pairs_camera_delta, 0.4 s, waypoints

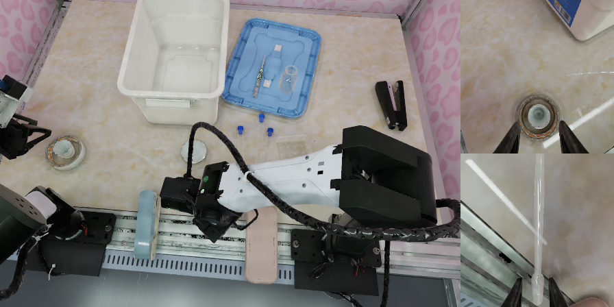R -20 160 686, 0 42 91, 69 -66 30, 28. L -420 -54 645, 35 -17 92, 84 49 -22, 41. Camera 704, 0 -41 -91

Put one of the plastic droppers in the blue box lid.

R: position x=+1 y=+0 z=+0 rotation rx=+0.0 ry=+0.5 rz=+0.2 grip=-28 | L: position x=+0 y=+0 z=+0 grip=-1
